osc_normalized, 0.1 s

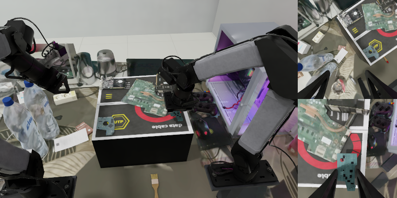R 263 -148 260, 34 1 -94, 2 -100 0, 44. L 292 274 386, 38 -26 -89, -57 -82 0, 86. Camera -266 8 820, 73 -7 -68, -9 -100 0

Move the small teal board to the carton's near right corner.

[-0.014, -0.012, -0.017, 0.000, -0.003, -0.001, 0.15, 0.000, 0.000, 0.000, 0.000, 0.000, 0.000, -0.88]
